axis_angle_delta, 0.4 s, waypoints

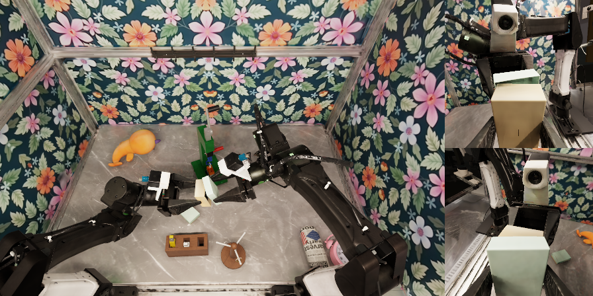R 196 -41 332, -23 93 -29, 96 27 8, 52. L 193 8 318, -6 -98 17, -99 3 -14, 46. Camera -125 -60 885, 64 0 -77, -1 -100 -1

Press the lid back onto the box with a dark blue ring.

right position: -0.4 0.5 -1.4; rotation: 0.44 -0.04 -0.90 7.6; gripper: 4.9
left position: 0.3 0.1 0.1; rotation: -0.39 -0.07 0.92 1.2; gripper: 4.3
